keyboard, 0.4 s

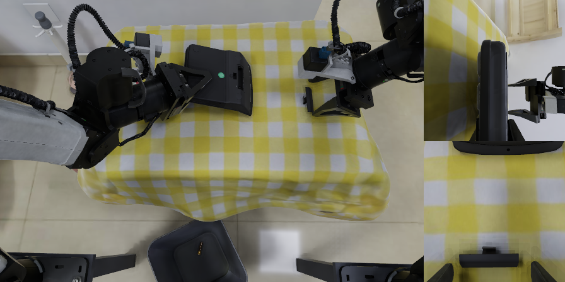R 194 523 273, -56 83 1, 3 1 100, 71. L -27 479 284, 79 33 51, 38 -92 1, 20. Camera 544, -2 94 33, 100 2 0

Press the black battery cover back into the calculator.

R> s1 L> x20
